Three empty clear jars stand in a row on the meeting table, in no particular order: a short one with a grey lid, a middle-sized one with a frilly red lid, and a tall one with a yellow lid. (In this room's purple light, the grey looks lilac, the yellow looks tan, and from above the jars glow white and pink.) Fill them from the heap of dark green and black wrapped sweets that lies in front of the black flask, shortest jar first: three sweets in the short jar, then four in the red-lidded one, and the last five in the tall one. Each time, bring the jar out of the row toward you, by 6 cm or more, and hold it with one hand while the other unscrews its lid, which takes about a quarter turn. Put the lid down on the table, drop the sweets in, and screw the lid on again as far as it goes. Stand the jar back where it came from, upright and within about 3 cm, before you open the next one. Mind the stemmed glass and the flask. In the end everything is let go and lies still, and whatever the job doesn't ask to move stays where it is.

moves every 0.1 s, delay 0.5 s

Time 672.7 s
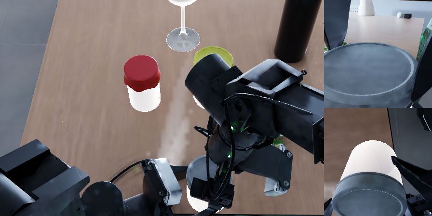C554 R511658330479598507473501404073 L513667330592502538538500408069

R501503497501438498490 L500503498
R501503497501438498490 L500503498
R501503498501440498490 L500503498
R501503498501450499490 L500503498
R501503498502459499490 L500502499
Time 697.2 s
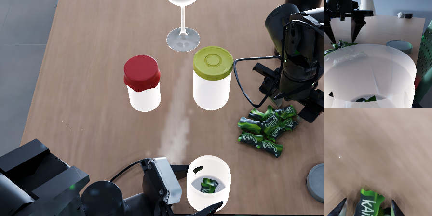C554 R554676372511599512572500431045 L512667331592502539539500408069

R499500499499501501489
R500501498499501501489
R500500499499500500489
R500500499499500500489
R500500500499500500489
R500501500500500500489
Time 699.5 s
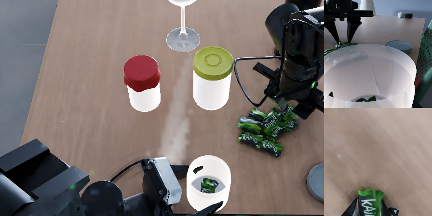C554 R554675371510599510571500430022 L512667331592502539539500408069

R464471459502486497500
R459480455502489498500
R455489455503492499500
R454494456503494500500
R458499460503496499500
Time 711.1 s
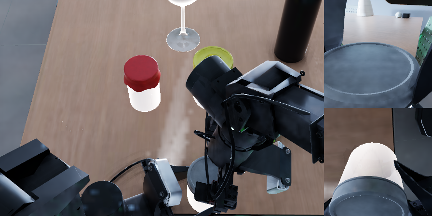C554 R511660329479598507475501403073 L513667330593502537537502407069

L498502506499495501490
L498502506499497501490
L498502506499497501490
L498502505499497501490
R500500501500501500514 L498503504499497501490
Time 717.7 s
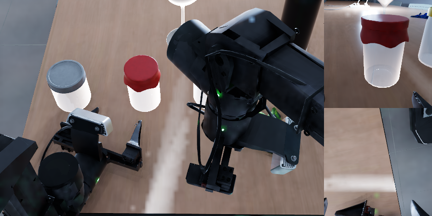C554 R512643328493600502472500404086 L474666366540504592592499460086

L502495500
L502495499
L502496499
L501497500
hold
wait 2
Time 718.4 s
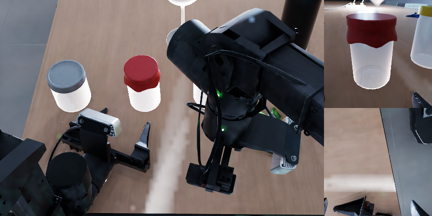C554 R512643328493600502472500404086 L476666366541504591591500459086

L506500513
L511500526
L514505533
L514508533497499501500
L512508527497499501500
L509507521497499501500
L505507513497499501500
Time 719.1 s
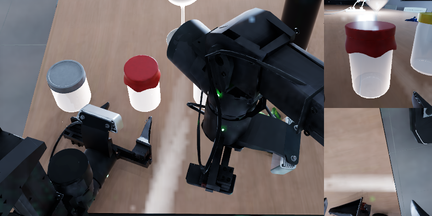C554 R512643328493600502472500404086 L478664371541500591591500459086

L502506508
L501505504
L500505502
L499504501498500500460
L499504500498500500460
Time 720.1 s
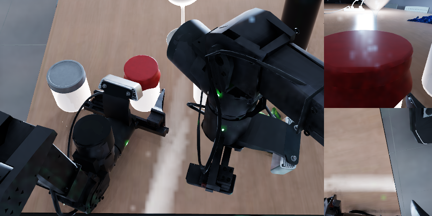C554 R512643328493600502472500404086 L484665384541503591591500459063

L500498500
hold
hold
hold
hold
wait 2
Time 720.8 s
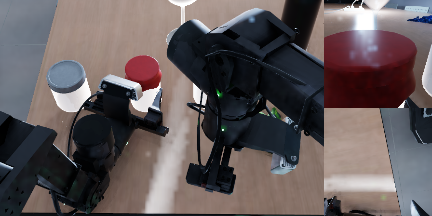C554 R512643328493600502472500404086 L484665384541503591591500459063

hold
R501500501 L503493496500502500490
R503500502 L506486491500504500490
R505500503 L519486476501513500490
R506500504 L530487462502521500490
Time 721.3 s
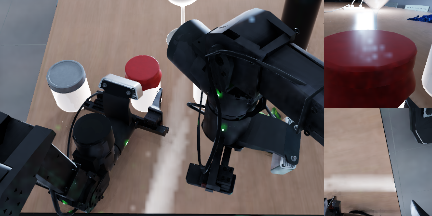C554 R512643328493600502472500404086 L484665384541504591591499459063

R506500504 L541492449503527500490
R506500504 L544492444504529499490
R505500503 L544493442504528499490
R504500503 L544493441504527499490
R503499502 L541492444504524499490
R503499502 L538493448504521499490
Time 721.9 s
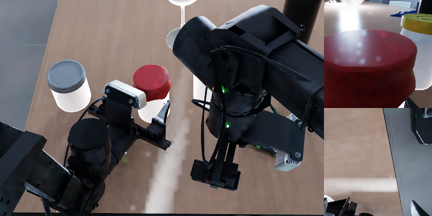C554 R515643330494600502472500404086 L492663371559507580580498441063

R503500501 L529494460504516499490
R502501501 L522497470503512499490
L514499481503507499490
R500501500 L510502487503505499490
L506506493503503499490
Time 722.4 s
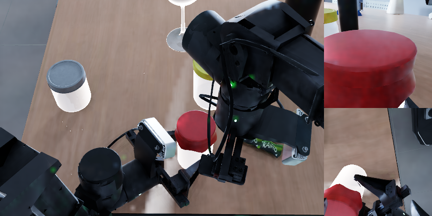C554 R517643332494600503472501404086 L511663344586506550551498414063

L503508497502502499490
L501506499502501499490
L501506499
L501506499
L500505499
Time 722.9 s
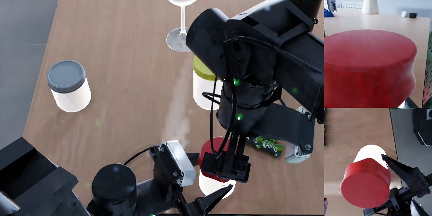C554 R518643332494600503472501404086 L517665335592505540540499408063

L500505499
L500505499
L500505498
L500505499
L500505499
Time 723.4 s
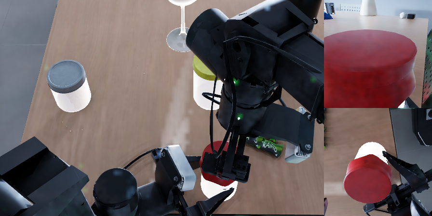C554 R517643332493600502472500404086 L517665335592503539539500408063

L500505499
L500504499
L500504499
L500504499
L500504499
R498510503501500502500 L500504500
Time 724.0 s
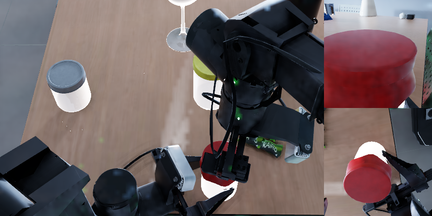C554 R517643332493600502472500404086 L517665335592502539539500408063

R496521505502500504500 L500504499
R496523506502500504500 L500504499
R496517506503500504500 L500504500
R497510505503500503500 L500504499
R498505503 L500504499
R498500503 L500504500
R499498502 L500504500
R499497501501500501460 L500504499
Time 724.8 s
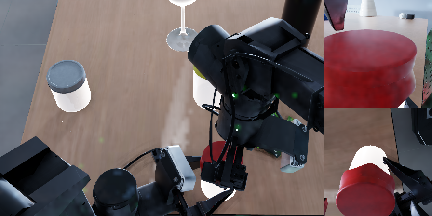C554 R517653333491600502472499404086 L517665335592502539539501408063

R499497501501500500460 L500504499
R499497500501500501460 L500504500
R499497499500500501460 L499504500
R499498500500500501460 L499504500
R500498500501500500460 L499504500
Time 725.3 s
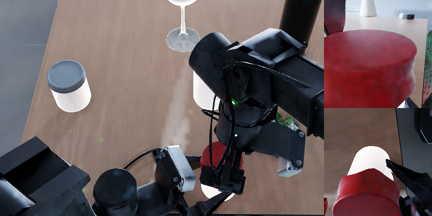C554 R517654334490599503472500404074 L518665335592502539539501408063

R500498500501491500490 L499504500
R499498500501483500490 L499504500
R500498500501466499490 L499504500
R499498500501453499490 L499504500
R499499500501443499490 L500504500
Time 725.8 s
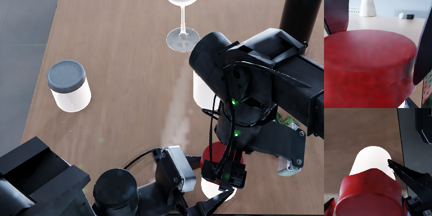C554 R517654334490599504472501404071 L518665335592502539539501408063

R499499500501438499490 L499504500
R499499500501438499490 L499504500
R500499499501440499490 L499504500
R500499499500449500490 L499504500
R500499499500458499490 L499504500
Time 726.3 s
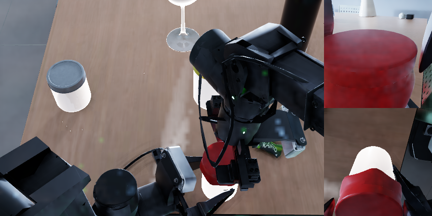C554 R517654334491600499523501403071 L518665335592502539539501408063

R500502499500473499490 L499504500
R500505499499484499490 L499504500
R500505499499492499490 L499504500
R500504499499496499490 L499504500
R500504499 L500504500
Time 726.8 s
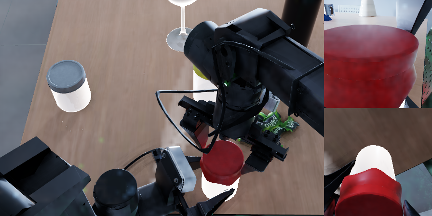C554 R517652334494600493587501451071 L518665335592502539539501408063

R500504499 L499504500
R500504499 L499504500
R500504499 L499504500
R500504499 L499504500
R500502499 L499504500
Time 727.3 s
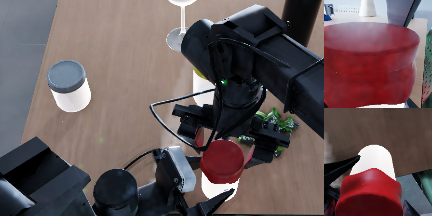C554 R517653334496600492593501464071 L518665335592502539539501408063

L500504500
L500504500
R500491499 L499504500
R500481499 L499504500
R502473499501500501490 L499504500
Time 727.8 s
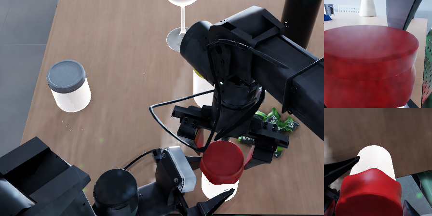C554 R517653334496600492593500464071 L518665335592502539539501408063

R504471499502501502490 L499504500
R513478499 L499504500
R523483501 L499504500
R543491503 L500504500
R558498504501500499490 L500504500
R565505506 L499504500
R564511507503499499490 L499504500
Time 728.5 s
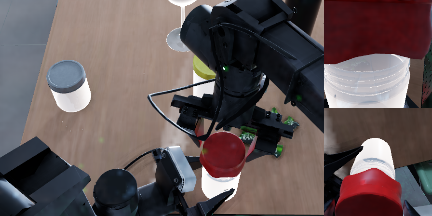C554 R519644333495600492593502465071 L518665335592502539539501408063

R555524507503499499490 L499504500
R548534508503498499490 L499504500
R534541508503498499490 L499504500
R526543509504499499490 L499504500
R514537509505499500490 L499504500
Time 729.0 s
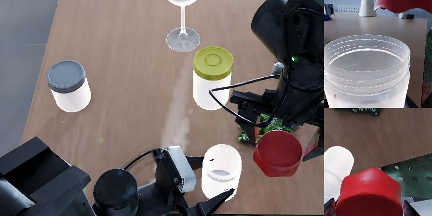C554 R543645332495599489593500463071 L518665335592502539539501408063

R510531509505500500490 L499504500
R505523509504500500490 L499504500
R504519507 L499504500
R503512506 L500504500
R503508505 L500504500
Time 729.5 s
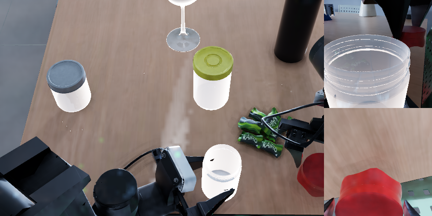C554 R559664331496599488593499464071 L518665335592502539539501408063

R503503504 L499504500
R503501504 L499504500
R503500504 L499504500
R503500504 L499504500
R503500504 L499504500
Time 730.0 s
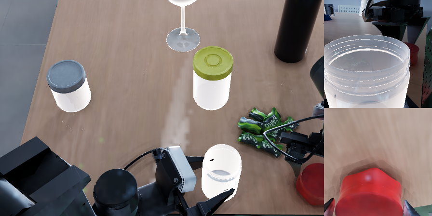C554 R559672332496599490593501464071 L518665335592502539539501408063

R502500503 L499504500
R501500502 L499504500
L499504500
L499504500
L500504500
R500500500500500500515 L500504500
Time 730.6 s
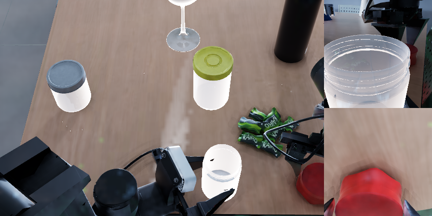C554 R560672333496600491593501464071 L518665335592502539539501408063

R500500500500500500515 L499504500
R500500500500500500513 L499504500
L499504500
L499504500
L499504500
L499504500
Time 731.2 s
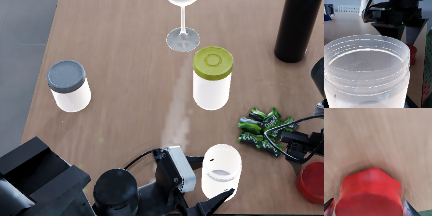C554 R560672333496600492593500464083 L518665335592502539539501408063

R500492500 L499504500
R500484500 L499504500
R497474503503490500500 L499504500
R493467506506480500500 L500504500
R483464518512466500483 L500504500
R476465526515457500483 L499504500
R474471530515455500470 L499504500
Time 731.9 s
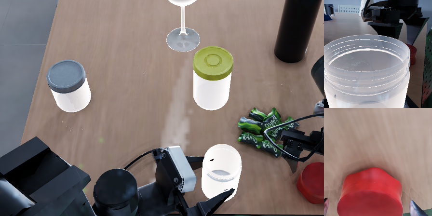C554 R560669334496600492594501465084 L518665335592502539539501408063

R475477531514457500479 L499504500
R480487525511465500480 L499504500
R482491520509472500490 L499504500
R487494513506482501491 L499504500
R490496509504488501495 L499504500
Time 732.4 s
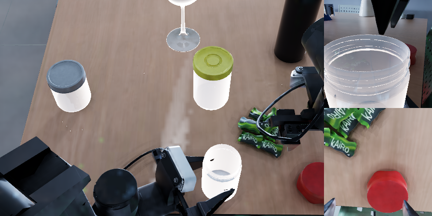C554 R551654346495599511598503519055 L518665335592502539539501408063

R494498504502494501500 L499504500
R496498502501497501500 L499504500
R496499501 L499504500
R497499501 L500504500
R497499500 L500504500
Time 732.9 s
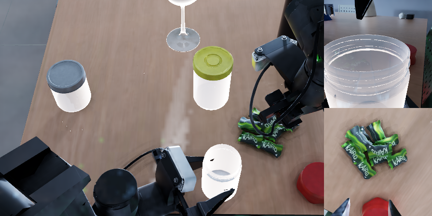C554 R546651353491598519587498550037 L518665335592502539539501408063

R497499500 L499504500
R497499500 L499504500
R498499500 L499504500
L499504500
L499504500
L499504500
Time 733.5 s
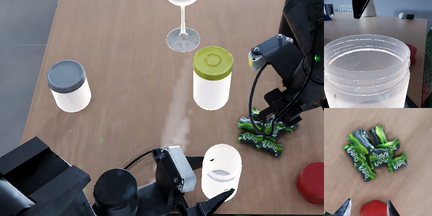C554 R546651353491598519586498551037 L518665335592502539539501408063

R498501502499510502500 L499504500
R497502503498520503500 L499504500
R494505506496538506500 L500504500
R492507507495552508500 L500504500
R492509508494562509500 L499504500
R493509509493565509500 L499504500
R493510509493566508500 L499504500
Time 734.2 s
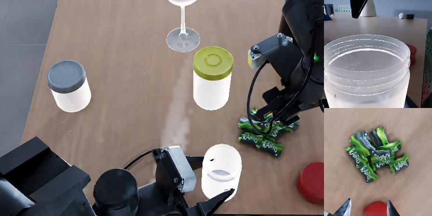C554 R544651354490598519593502538037 L518665335592502539539501408063

R494512507492566508500 L499504500
R494513505492565507500 L499504500
R495514506492566507500 L499504500
R495516505491564506500 L499504500
R495518505491562506500 L499504500
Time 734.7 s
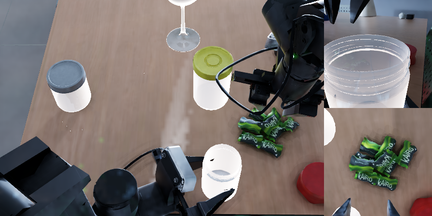C554 R539654358493598519590514458037 L518665335592502539539501408063

R497520503491554504500 L499503500
R497520502492547503500 L499504500
R498521500492534501500 L499504500
R499522498493523499500 L499504500
R502520497494512498500 L499504500
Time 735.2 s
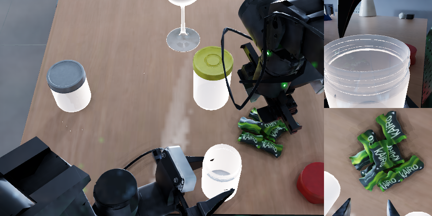C554 R534661362496599512515512402037 L518665335592502539539501408063

R502516497495506498500 L500504500
R503510497497503498500 L500504500
R503507497497502498500 L499504500
R503504497 L499504500
R503503497 L499504500
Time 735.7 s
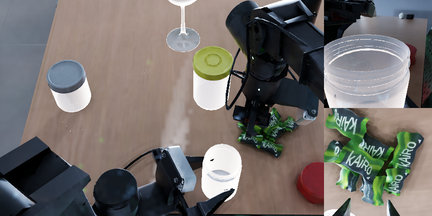C554 R533671364498600504468503405037 L518665335592502539539501408063

R504502496 L499504500
R504502496 L499504500
R504502496499501499494 L499503500
R503500498499501499494 L499504500
R502498500500501499489 L499504500
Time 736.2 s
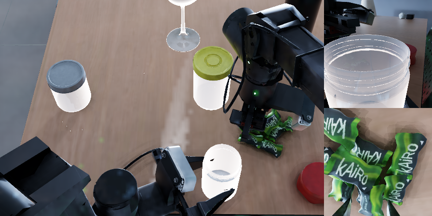C554 R532673364498600502466501406037 L518665335592502539539501408063

R502499500500500499489 L499504500
R503502498499500499489 L499504500
R502502498499500499489 L499504500
R502502499500500499489 L499504500
R502501499500500499494 L499504500
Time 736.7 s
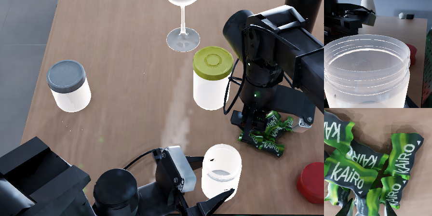C554 R533673364498600502466501406028 L518665335592502539539501408063

R502501499500500499494 L499504500
R502501499499500499494 L499504500
R501501499499500499504 L499504500
L499504500
L499504500
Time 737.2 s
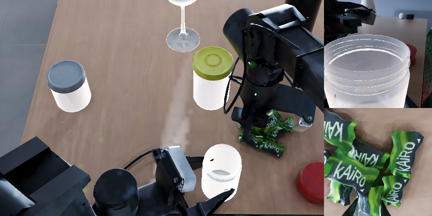C554 R533673364499600502466501406021 L518665335592502539539501408063

L499504500
L499504500
L499504500
L499504500
R500488500501499500500 L499504500
